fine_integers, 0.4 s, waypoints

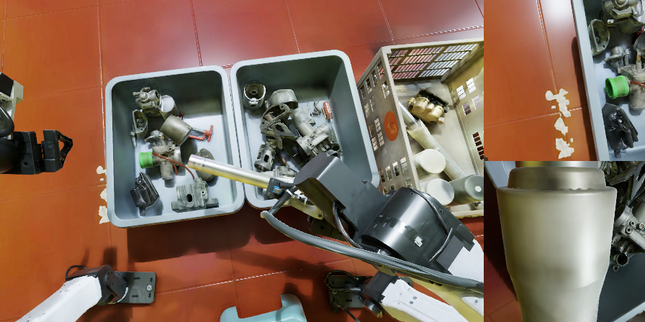R 190 -148 235, 34 7 -94, 91 -26 31, 33. L 268 352 296, 48 -1 -88, -1 -100 1, 91. Camera 102 -10 784, 27 2 -96, 2 -100 -1
19004,-14753,23451,23304,18066,4707,3314,26750,35230,29590,30343,-108,7798,9142

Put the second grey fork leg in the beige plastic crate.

29916,-26430,28124,25549,14899,6107,0,26750,35230,29590,30347,-130,7796,9130
